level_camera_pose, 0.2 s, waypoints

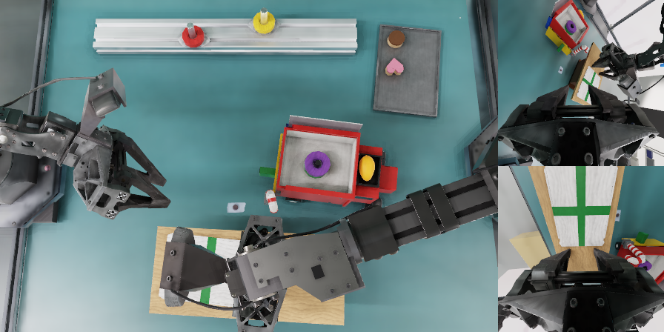R -9 684 -7, 1 100 -1, 10 0 99, 53. L -150 618 112, 76 61 -24, 29 -64 -71, 43. Camera 796, -4 97 23, 100 4 0
R498671248501600499510500599053 L463655278576561476529436429043

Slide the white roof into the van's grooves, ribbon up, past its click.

L460657274581555480535428440043
